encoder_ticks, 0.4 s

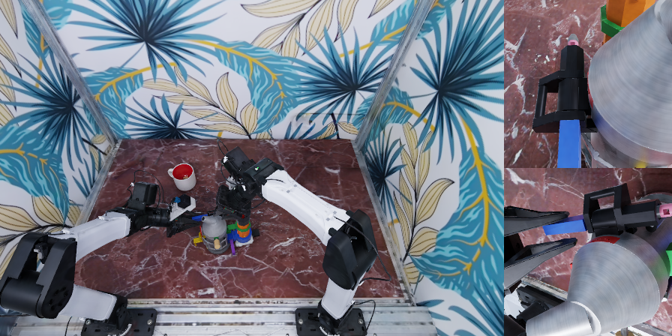R joints 42 100 92 -59 -26 52, 253 20 202, -6 56 -83, -10 -83 -55, 27. L joints -12 84 39 -8 52 47, 278 106 114, 17 -85 -50, -98 -21 2, 24. Camera -109 -65 883, 62 -1 -78, 0 -100 1
2524,3190,3091,1376,1748,2636,27,1912,3007,2491,1953,2642,2580,24

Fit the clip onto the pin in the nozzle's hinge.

2524,3190,3091,1376,1748,2636,27,1912,3000,2485,1962,2629,2575,24
